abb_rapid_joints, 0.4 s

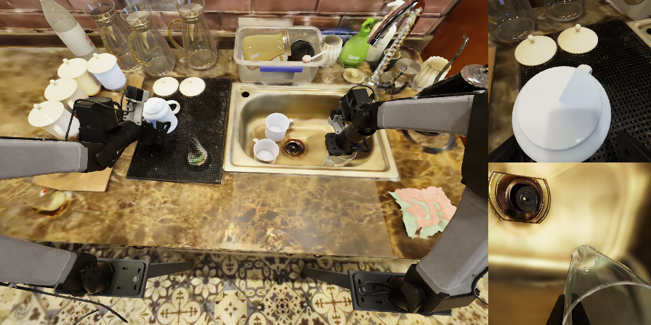R joints 10 123 73 -31 0 2, 397 -278 121, 15 3 -99, 13 -99 -1, 8. L joints -3 98 38 26 10 9, 428 303 232, 80 -21 -56, -28 -96 -5, 91. Camera 56 0 734, 43 3 -90, 4 -100 -2
T_ROB_R: MoveAbsJ [9.9,122.8,73.2,-31.1,0.5,2.1], vmax, fine, tool0;
T_ROB_R: g_MoveTo 7.7;
T_ROB_L: MoveAbsJ [-3.2,98.4,38.3,26.3,9.5,9.0], vmax, fine, tool0;
T_ROB_L: g_MoveTo 91.1;

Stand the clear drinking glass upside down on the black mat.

T_ROB_R: MoveAbsJ [12.7,110.4,72.9,-33.5,-9.1,12.0], vmax, fine, tool0;
T_ROB_R: g_MoveTo 0.0;
T_ROB_L: MoveAbsJ [-1.7,85.2,34.2,17.6,19.9,10.9], vmax, fine, tool0;
T_ROB_L: g_MoveTo 92.0;
